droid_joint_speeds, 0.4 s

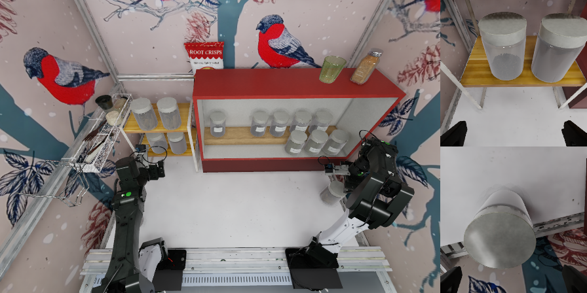R joints -35 103 91 -76 -1 -110, 277 -499 152, 2 -1 -100, 96 -27 2, 91. L joints 16 52 44 -19 14 7, 321 354 256, 90 0 -44, 0 -100 0, 92. Camera -123 66 883, 65 0 -76, -1 -100 0

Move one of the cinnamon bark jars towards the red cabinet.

[0.00, 0.01, 0.02, -0.02, 0.00, -0.01, 0.00, 0.00, 0.00, 0.00, 0.00, 0.00, 0.00, 0.00]
